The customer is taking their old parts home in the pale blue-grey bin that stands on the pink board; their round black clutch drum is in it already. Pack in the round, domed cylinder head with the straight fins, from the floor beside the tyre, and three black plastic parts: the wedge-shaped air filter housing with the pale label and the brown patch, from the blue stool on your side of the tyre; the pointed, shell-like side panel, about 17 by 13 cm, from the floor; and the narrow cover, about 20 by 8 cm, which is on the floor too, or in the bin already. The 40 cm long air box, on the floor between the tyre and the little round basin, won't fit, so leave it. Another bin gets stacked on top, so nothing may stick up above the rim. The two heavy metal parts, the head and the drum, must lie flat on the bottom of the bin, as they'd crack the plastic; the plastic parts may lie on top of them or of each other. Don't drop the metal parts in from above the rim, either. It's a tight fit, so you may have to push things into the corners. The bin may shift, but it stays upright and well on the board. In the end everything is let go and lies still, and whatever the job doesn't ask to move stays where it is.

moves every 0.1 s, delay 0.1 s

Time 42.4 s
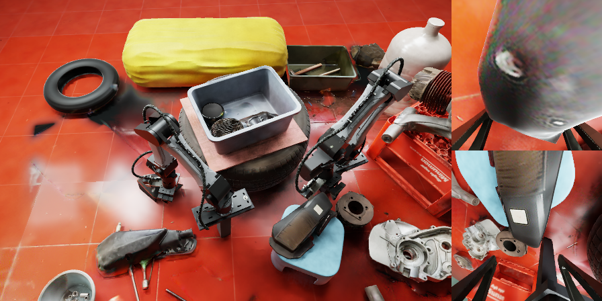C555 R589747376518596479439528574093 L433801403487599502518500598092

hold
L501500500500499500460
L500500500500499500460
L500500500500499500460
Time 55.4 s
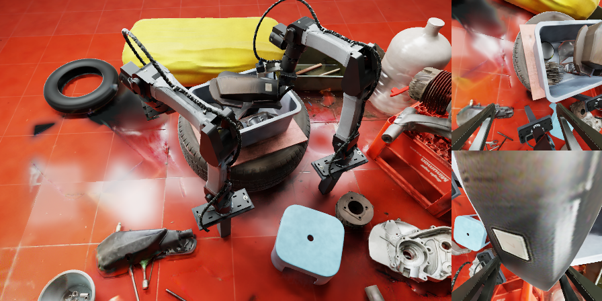C555 R548701461478596483495517598081 L453682420512588546596478518092

R489509500490501503490 L498503501
R491496499495501506490 L499503501
R493487499498501507490 L499503501
R493485499498501508490 L499503501
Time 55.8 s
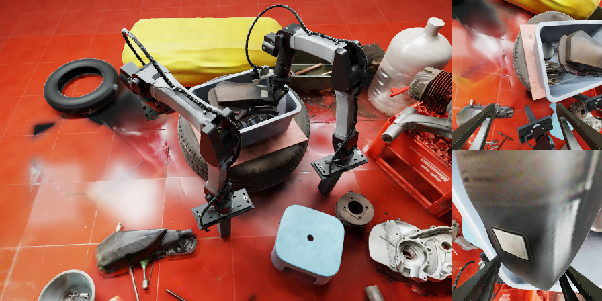C555 R546709462484595474497526596081 L453682420512588546596478518092

R493485499499501508490 L499503501
R493485499499501508490 L499502501
R494487500499501507490
R496489500500501505490
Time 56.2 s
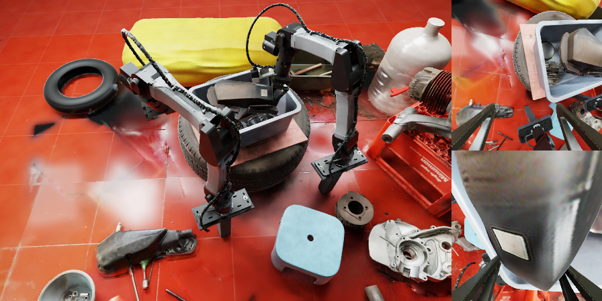C555 R545708462481594473498527596081 L452682420512588546596477519092

R498492499500500503490
R499495498
R500496499
R500497500
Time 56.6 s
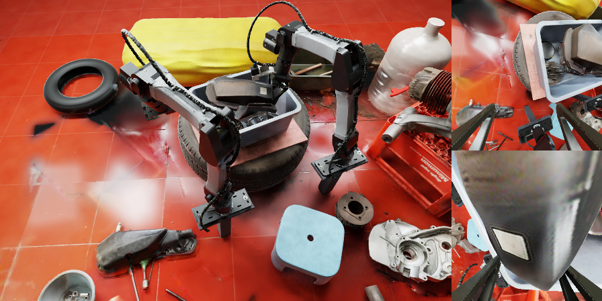C555 R545706462478593472498528596081 L452682420512588546596477519092

hold
hold
hold
hold
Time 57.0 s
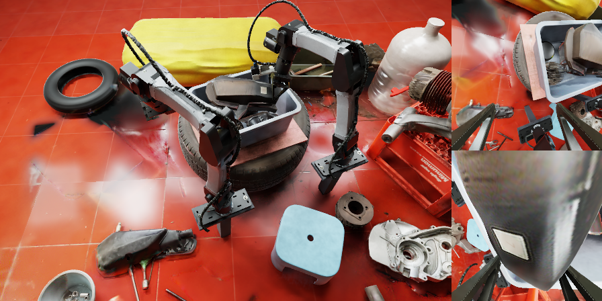C555 R544705462477593472497528596081 L452682420512588546596477519092

hold
R497514498496499498490
R494527495492499495490
R493539492488499493490
R492551491485499491490
R494552490487499492490
R496547490490499494490
R498537492493500496490
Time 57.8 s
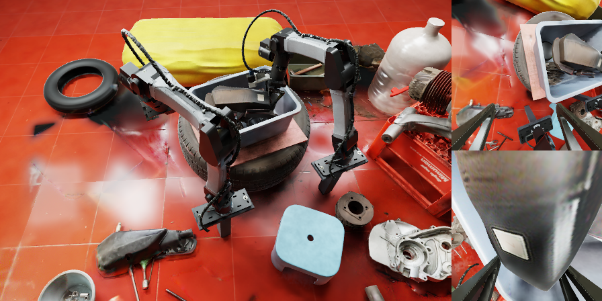C555 R543716461483591463498537593081 L452682420512588546596477519092

R498531495495500498490
R498528495495500498490
R499528494495500497490
R500524494495500497490
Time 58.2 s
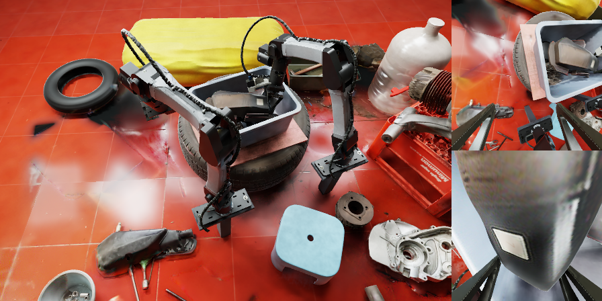C555 R542721461482591463498538593081 L452682420512588546596477519092

R500521493495500497490
R501519493495500497490
R501518492495500496490
R502518492494500496490
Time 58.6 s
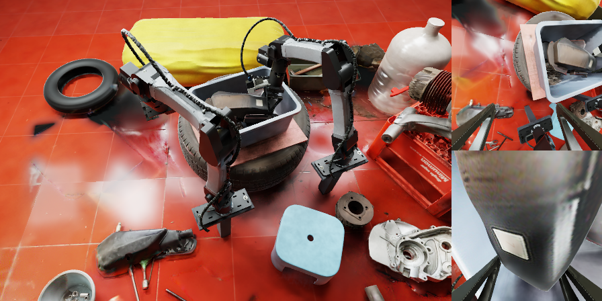C555 R542722461482591463497537593081 L452682420512588546596477519092

R502517492494500496490
R502515493495500496490
R501509495497500497490
R500503497
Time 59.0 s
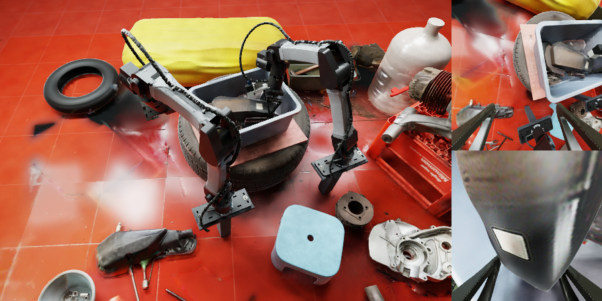C555 R543726459485590459498542591081 L452682420512588546596477519092

hold
hold
hold
hold
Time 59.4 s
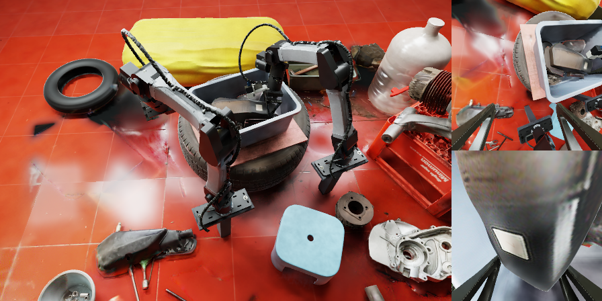C555 R542726459485590459499542591081 L452682420512588546596477519092

R501499500500500500514
R501499500500500500513
R501499500500500500512
R503500502
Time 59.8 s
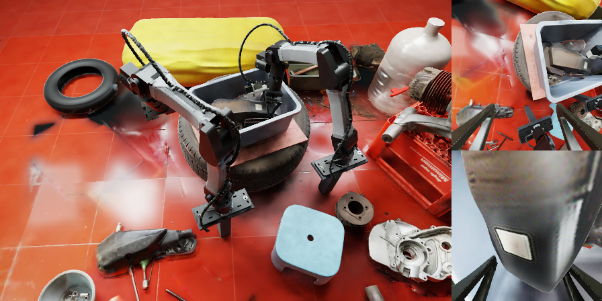C555 R542726458484589457499543590093 L452682420512588546596477519092

R503500502
R503500502
R505490507
R507479512
R508468516
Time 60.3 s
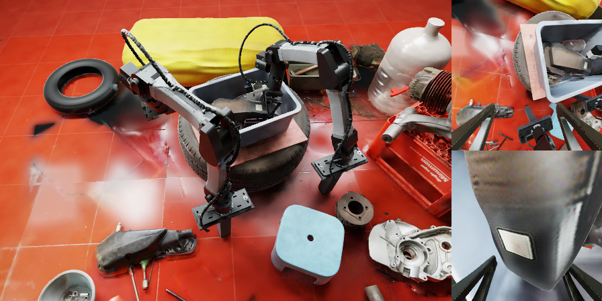C555 R542725459484589457498543590093 L452682420512588546596477519092

R510465518
R511475511504500498500
R511485504506501498500
R507494496511502500500
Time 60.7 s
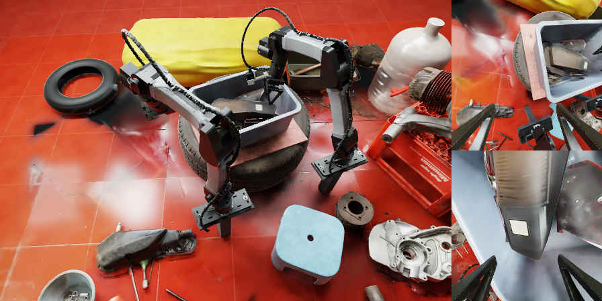C555 R542715464481590462498538592093 L452682420512588546596477519092

R504492494517503503500
R500484497520505504500
R495478501520506504500
R496466504521508503500
